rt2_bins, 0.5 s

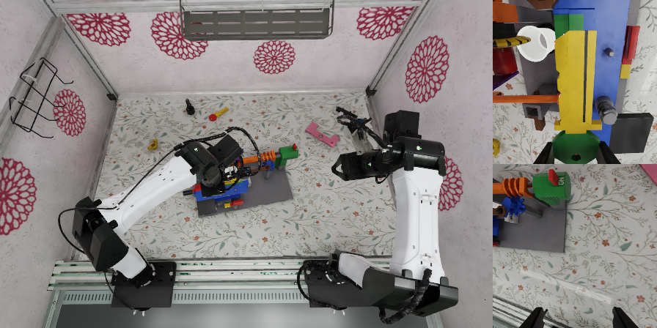R 254 -294 269, 34 30 -89, 24 -94 -22, 48. L 255 75 163, 21 3 -98, -96 -17 -21, 33. Camera -42 -35 905, 44 1 -90, -1 -100 -2

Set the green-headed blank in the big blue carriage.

0 128 128 128 128 128 128 121 133 124 117 129 129 129 255
